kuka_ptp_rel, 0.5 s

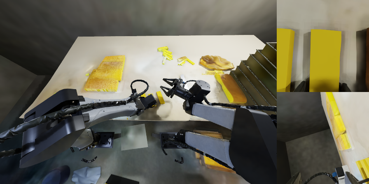R joints -13 83 18 49 -64 91, 317 -167 157, 61 78 -12, -28 7 -96, 60. L joints -59 104 55 -33 -23 -70, 221 7 14, 40 9 -91, 21 -98 0, 48. Camera 45 -15 571, 46 1 -89, 0 -100 -1

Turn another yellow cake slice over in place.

R: GRIP(59.9)
L: PTP_REL {A1 0.35, A2 -2.05, A3 1.72, A4 -3.77, A5 0.21, A6 0.39}
L: GRIP(17.6)
